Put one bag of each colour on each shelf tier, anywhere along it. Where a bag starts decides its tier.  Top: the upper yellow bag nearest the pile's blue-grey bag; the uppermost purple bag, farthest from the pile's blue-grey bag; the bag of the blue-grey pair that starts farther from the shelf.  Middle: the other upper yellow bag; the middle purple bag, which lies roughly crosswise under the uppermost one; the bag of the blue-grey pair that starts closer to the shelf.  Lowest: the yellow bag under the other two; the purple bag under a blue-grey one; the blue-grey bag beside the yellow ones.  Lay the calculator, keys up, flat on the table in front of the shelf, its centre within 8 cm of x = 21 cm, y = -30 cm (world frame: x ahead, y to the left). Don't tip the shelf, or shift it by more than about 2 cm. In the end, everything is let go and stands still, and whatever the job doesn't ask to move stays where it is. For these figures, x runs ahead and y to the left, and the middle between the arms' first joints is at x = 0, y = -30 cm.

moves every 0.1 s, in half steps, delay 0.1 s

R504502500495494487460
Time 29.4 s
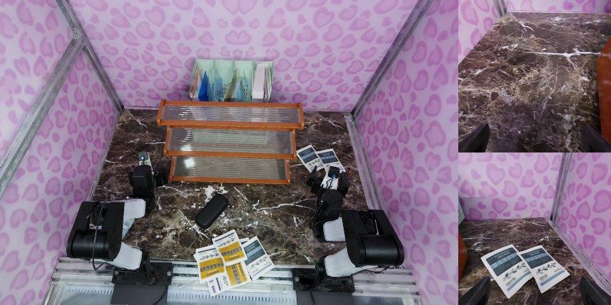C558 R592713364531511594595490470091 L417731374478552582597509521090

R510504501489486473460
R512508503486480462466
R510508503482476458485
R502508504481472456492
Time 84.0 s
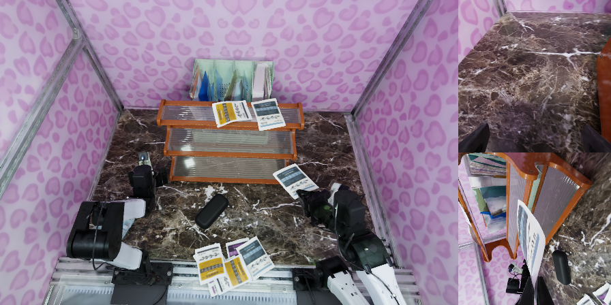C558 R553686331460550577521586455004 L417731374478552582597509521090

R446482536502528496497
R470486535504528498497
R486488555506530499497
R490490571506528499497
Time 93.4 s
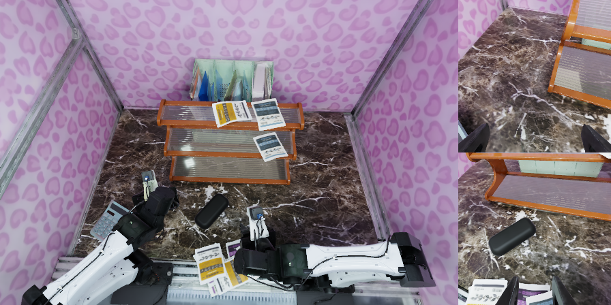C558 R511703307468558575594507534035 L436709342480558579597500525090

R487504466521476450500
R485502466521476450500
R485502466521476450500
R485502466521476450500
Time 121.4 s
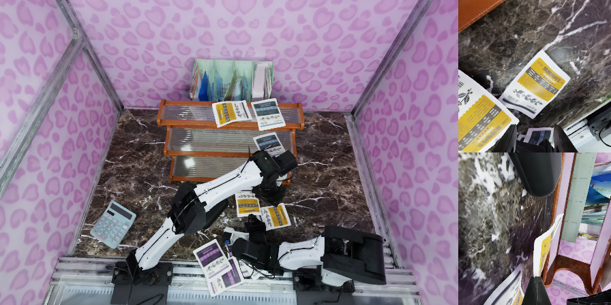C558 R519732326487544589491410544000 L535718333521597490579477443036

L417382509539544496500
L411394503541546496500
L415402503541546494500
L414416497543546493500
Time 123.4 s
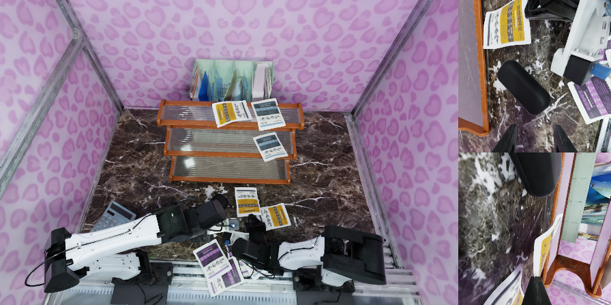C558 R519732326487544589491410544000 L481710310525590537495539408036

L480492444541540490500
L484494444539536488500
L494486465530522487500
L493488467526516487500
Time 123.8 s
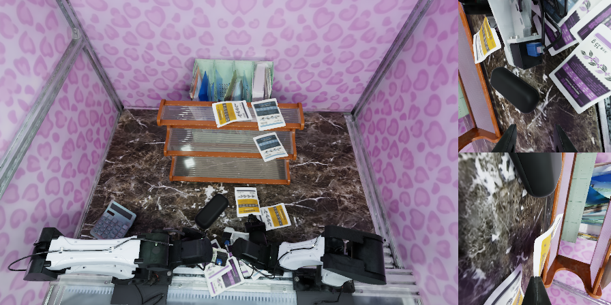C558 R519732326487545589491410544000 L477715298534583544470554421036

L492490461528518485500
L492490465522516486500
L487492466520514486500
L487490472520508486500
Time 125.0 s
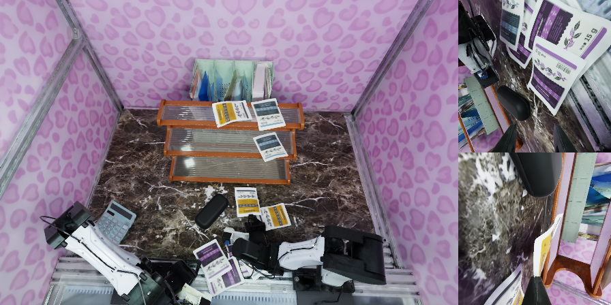C558 R519732326487545589491411544000 L473721281547571552452570448036

L495484493503502490500
L495486493505502490500
L496486498503500492500
L498484502501498492500
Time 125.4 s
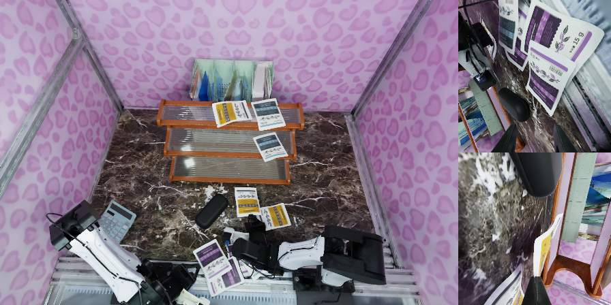C558 R519732326487545589491411544000 L472723278550569552450572452036

L499480506499496492500
L501480506499498492500
L501480506499498492500
L501480506499498492500
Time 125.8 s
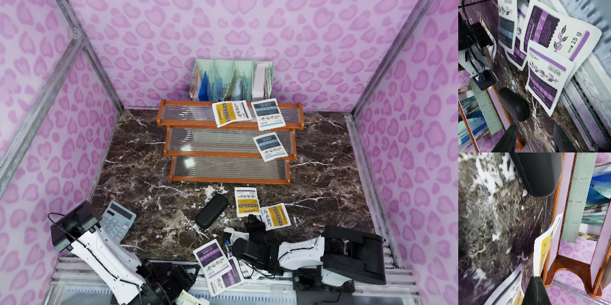C558 R519732326487545589491411544000 L472723278550569553451573452036

L502482504499498494500
L502486502
L502490498
L504492496
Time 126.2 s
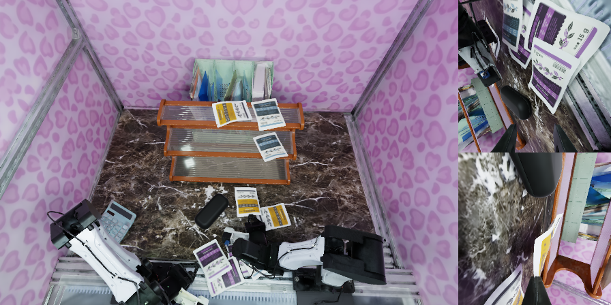C558 R519732326487545589491411544000 L472721279551568554452574452036

L505494494
L504496496
L502498496
hold
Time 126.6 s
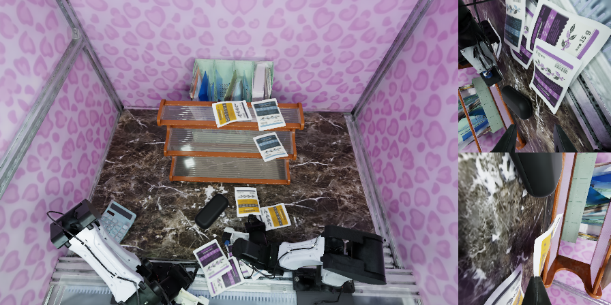C558 R519732326487545589491411544000 L472720279551567553453574452036

hold
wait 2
R500454500
R500408500498500500500
R473372505496502502500
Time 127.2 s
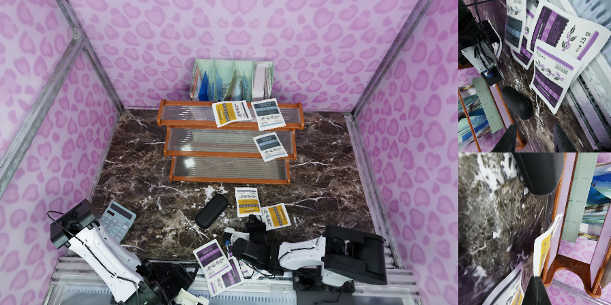C558 R519728326488545588490411544000 L472720279551567553453574451036

R449364511
R440408512493502491500
R447448510492500485500
R445470510492500485500
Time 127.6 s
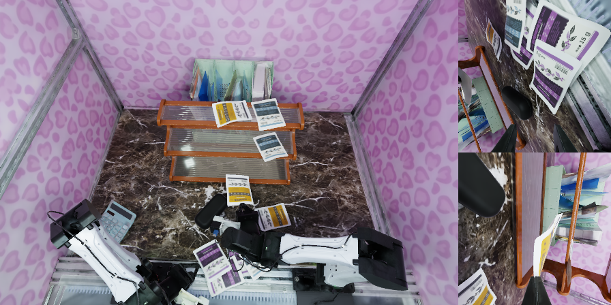C558 R509708328485544589496410544000 L472720279551567553453574451036

R463482506493500489500
R457470509
R449462511
R430452515
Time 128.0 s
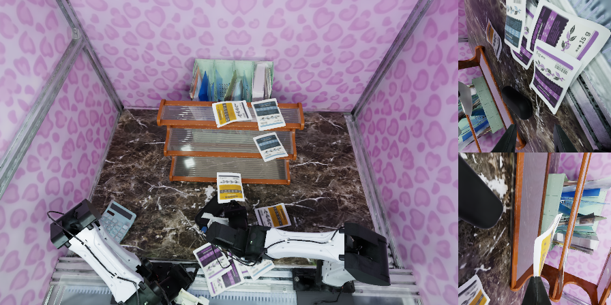C558 R499705330488548587489412546000 L472720279551567553453574452036

R451462511
R453464511496502502500
R449462511
R430452517
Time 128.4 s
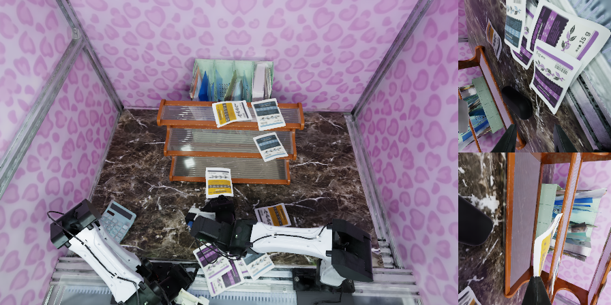C558 R489699332488548587490412547000 L472720279551567553453574452036

R451464511
R456468515496502498500
R453468523494502495500
R436458531
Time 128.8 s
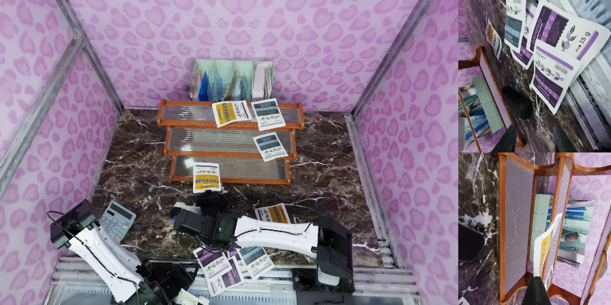C558 R480694334488549586490413548000 L472720279551567553453574452036

R459468524
R473478541
R476486556497500494500
R469484567
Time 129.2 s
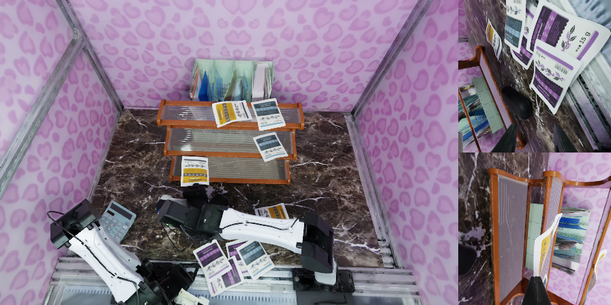C558 R472690339488550586491413549000 L472720279551567553453574452036

R474490576
R482494578
R484496573
R484496579
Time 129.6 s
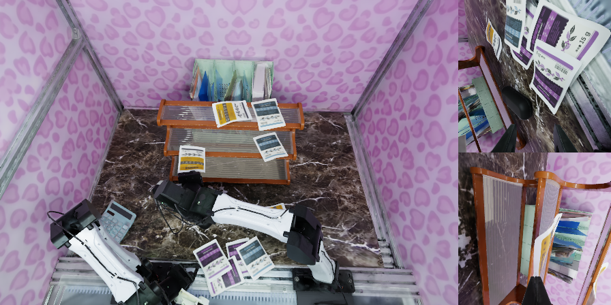C558 R468690351490551585490414550000 L472720279551567553453574452036

R484494579
R484492577502496504500
R485494569502496504500
R484496557501496506500
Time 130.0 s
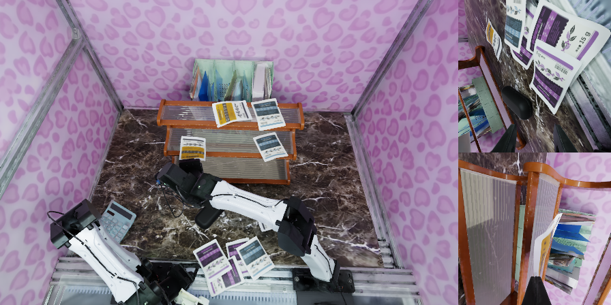C558 R468692363491552585489415551000 L472720279551567553453574452036

R483498546501496506500
R486496539501496506500
R487490529501498506500
R489490525503498506500
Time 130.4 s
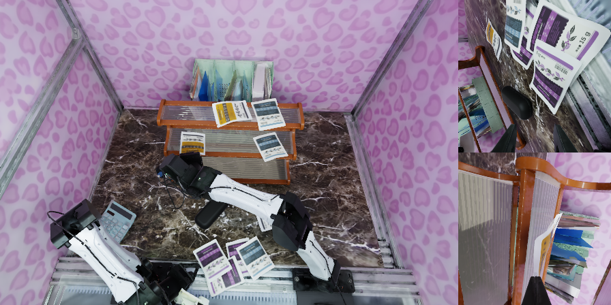C558 R467695369490553584488415552000 L472720279551567553453574452036

R490492523503498506500
R491496523
R493502525
R495506526
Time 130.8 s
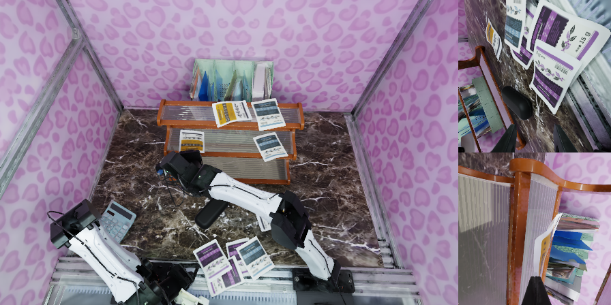C558 R466695371489552585489415551000 L472720279551567553453574452036

R493502523
R494500517
R495500513
R495498512
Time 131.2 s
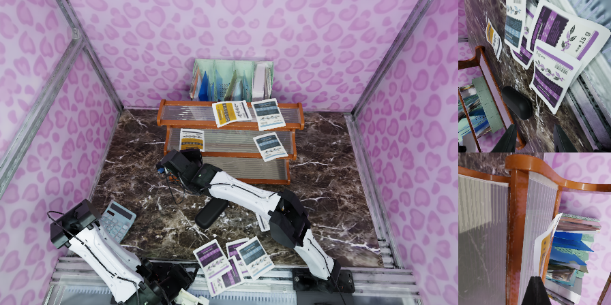C558 R466696373489551585489414550000 L472720279551567553453574452036

R497498512
R497498510
R497498510
R497498510
R497498506
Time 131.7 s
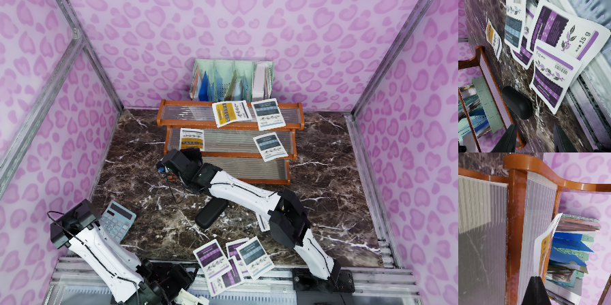C558 R466696374489551585490414550000 L472720279551567553453574452036

hold
hold
hold
hold
R499508488500500500532
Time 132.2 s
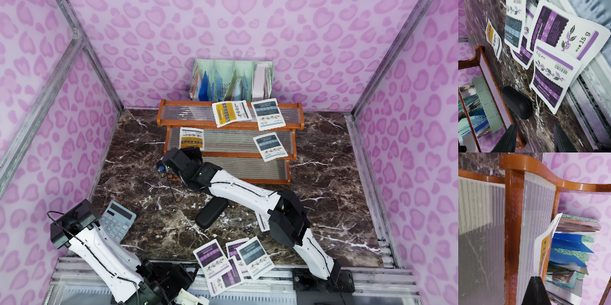C558 R466696374488551585490414550000 L472720279551567553453574452036

R501516476500500500532
R502514460500500500520
R508504445
R506468428
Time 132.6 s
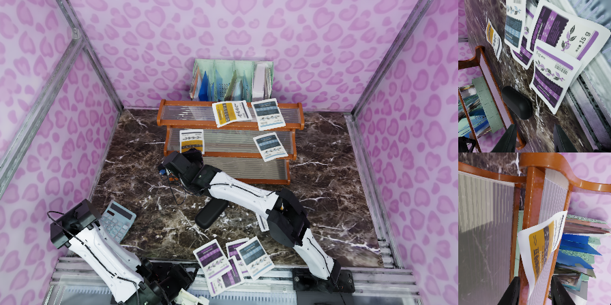C558 R466703371489554583486416553032 L472720279551567553453574452036

R508434424507504509500
R515420435509506509500
R524414426509508507500
R531418415506508503500
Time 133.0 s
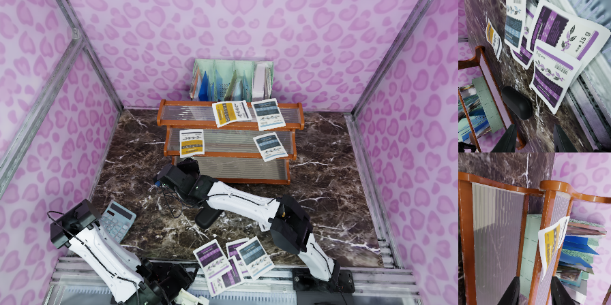C558 R463697361486553584488415552032 L472720279551567553453574452036

R531438431504508500500
R531454457504508500500
R532466485506510501500
R530470497506510501500
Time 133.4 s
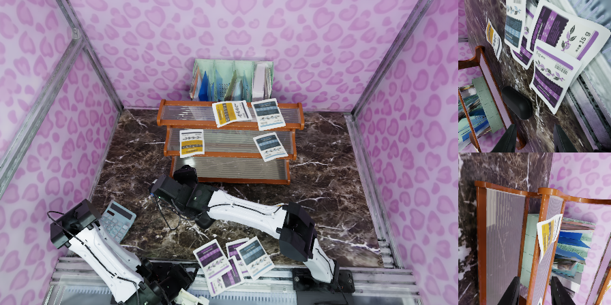C558 R464693352485553583488416552032 L472720279551567553453574452036

R526468497506508501500
R525468497506508501500
R520470498506506503500
R516476500504504502500
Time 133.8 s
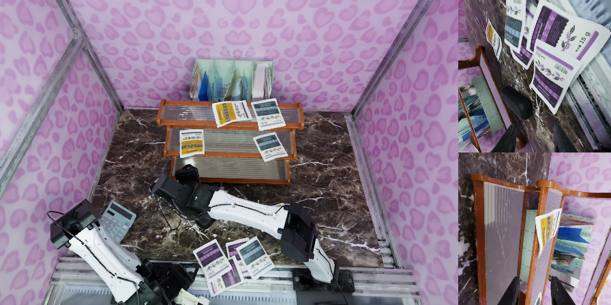C558 R466690352488552585489415551032 L472720279551567553453574451036

R508490499
R502504498
R498512498
R498512500
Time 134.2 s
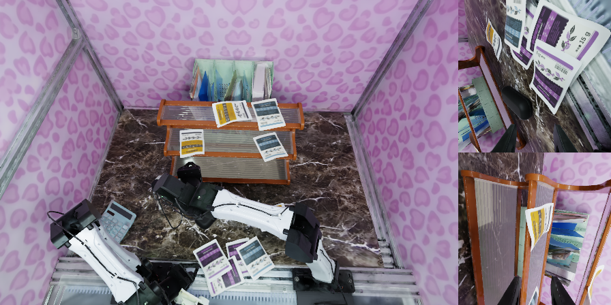C558 R467688352488551585491414550032 L472720279551567553453574451036

R498510500
R498508500
R496508500
R496504502
